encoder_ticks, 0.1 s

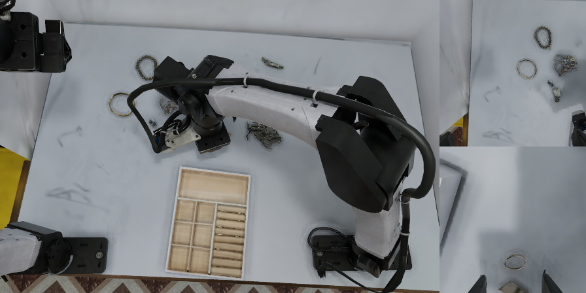R joints 53 121 90 -59 1 -57, 240 6 33, 0 0 -100, 94 34 0, 42. L joints -16 79 99 -86 -6 -13, 272 254 307, 44 0 -90, -1 -100 0, 92. Camera -1 2 702, 32 -3 -95, -1 -100 3
2649,3425,3073,1375,2055,1402,42,1871,2944,3179,1072,1977,1897,92

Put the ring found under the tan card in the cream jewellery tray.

2659,3446,3082,1371,2053,1388,42,1871,2944,3179,1072,1977,1897,92
